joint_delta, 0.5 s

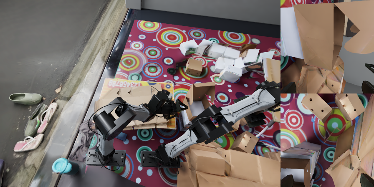R joints -65 115 122 -83 0 11, 179 -530 405, 9 -21 -97, -97 -24 -3, 92. L joints -48 104 47 32 33 -77, 239 -260 304, 10 -93 -36, 6 -36 93, 92. Camera -116 -26 1067, 52 0 -85, 2 -100 2

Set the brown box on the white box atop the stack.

done
